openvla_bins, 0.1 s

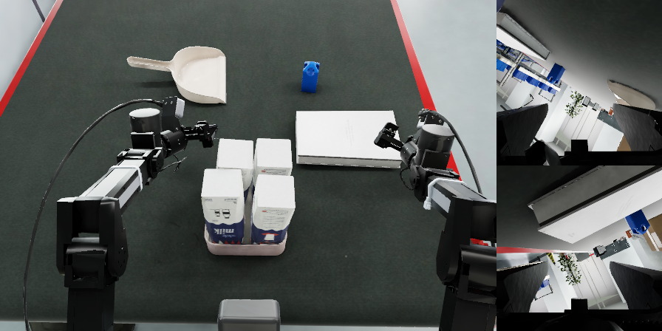R 373 -69 986, 2 -45 90, -89 -41 -19, 84. L -114 -90 998, 57 -35 74, -79 0 61, 85. Camera 853, -3 -60 -80

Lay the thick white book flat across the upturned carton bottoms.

128 128 128 128 128 128 254 129 128 130 127 127 130 255
